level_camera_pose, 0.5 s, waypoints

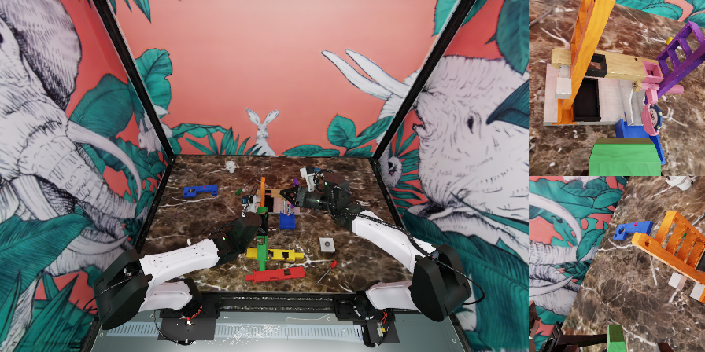R 87 635 447, -84 32 44, 51 75 42, 44. L 0 711 403, 38 47 80, 90 -39 -20, 36. Camera 874, 1 77 64, 100 -1 0
R522659362416532544551575542044 L500678351538547580590461480036

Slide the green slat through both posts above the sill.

R521652362425515564529595512044 L487666360518525595575434503022
